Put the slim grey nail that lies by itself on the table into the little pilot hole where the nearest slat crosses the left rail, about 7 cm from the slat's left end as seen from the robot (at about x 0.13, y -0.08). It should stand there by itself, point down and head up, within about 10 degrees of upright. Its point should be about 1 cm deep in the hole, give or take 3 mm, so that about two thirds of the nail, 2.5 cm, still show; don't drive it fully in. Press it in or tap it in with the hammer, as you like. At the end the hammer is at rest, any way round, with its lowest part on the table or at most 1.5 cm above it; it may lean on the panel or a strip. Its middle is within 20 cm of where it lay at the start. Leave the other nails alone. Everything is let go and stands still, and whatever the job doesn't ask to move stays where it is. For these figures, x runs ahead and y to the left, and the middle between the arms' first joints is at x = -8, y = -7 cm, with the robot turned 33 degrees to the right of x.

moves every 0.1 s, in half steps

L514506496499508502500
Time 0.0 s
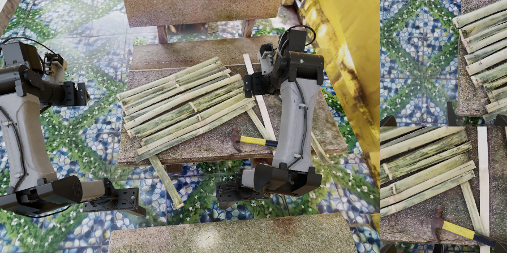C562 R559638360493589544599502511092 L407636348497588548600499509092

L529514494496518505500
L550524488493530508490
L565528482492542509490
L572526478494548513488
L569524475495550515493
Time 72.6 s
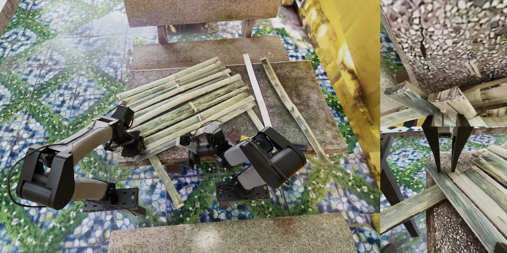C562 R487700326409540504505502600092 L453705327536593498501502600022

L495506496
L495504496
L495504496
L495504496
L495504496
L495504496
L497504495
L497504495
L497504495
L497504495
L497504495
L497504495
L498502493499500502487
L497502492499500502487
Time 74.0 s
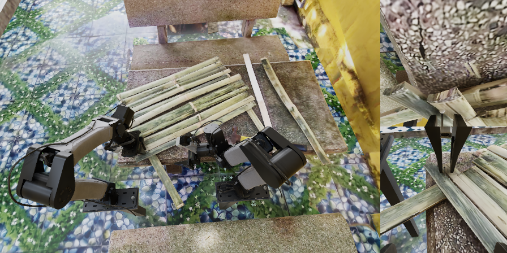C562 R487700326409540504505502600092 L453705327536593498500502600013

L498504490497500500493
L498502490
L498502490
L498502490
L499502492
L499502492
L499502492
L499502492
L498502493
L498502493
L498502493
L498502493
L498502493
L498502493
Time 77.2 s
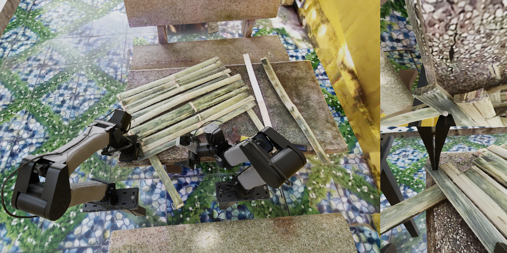C562 R487700326409540504505502600092 L452704322537593498500503600001

L507476532521500497499
L509476542521500497499
L510478543521500497499
L510478543521500494499
L512478544521500494499
L512478544521500494499
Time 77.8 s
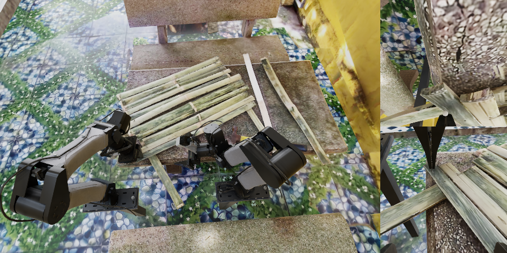C562 R487700326409540504505502600092 L451704321536593498500502600001

L512478542521500494499
L511480539518500494499
L508484531514500496499
L506492518507500498499
L502498507
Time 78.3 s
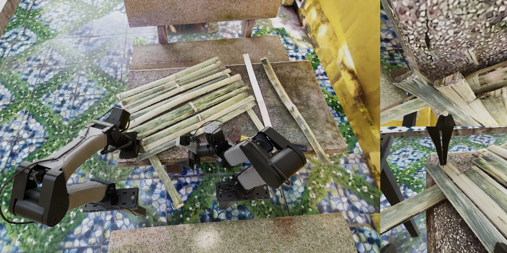C562 R487700326409540504505502600092 L453701326538592506500493600001

hold
hold
hold
L500494497502506507499
L498486496507512514499
L497474495512522523499
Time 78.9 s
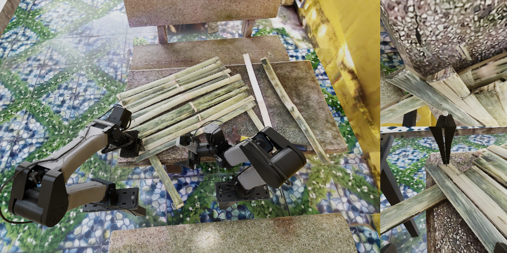C562 R487700326409540504505502600092 L453700328536593508503490599001

L490468487514528530499
L486472480514532536499
L480478477516534540499
L476490476516534543499
L473494482518534544499
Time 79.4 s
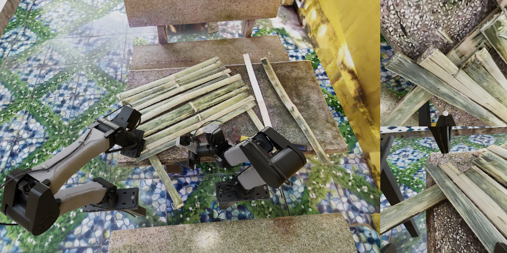C562 R487700326409540504505502600092 L455694327522596516525479594001

L474496488520534544499
L474496493522534542499
L474494499526534541499
L475494502529534540499
L476496500529534540499
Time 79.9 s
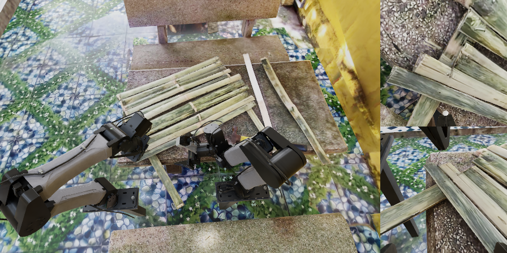C562 R487700326409540504505502600092 L455692327508596529550471582001

L475500502530532542499
L475506502531532540499
L473512503533532541499
L476512506534530540499
L482508511538530538499
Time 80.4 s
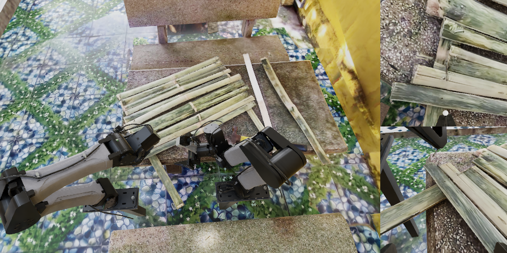C562 R487700326409540504505502600092 L455692326498589545571470564001

L488506514541530535499
L488506514542530534499
L491504513546530532499
L493504515548528530499
L495502512549528529499
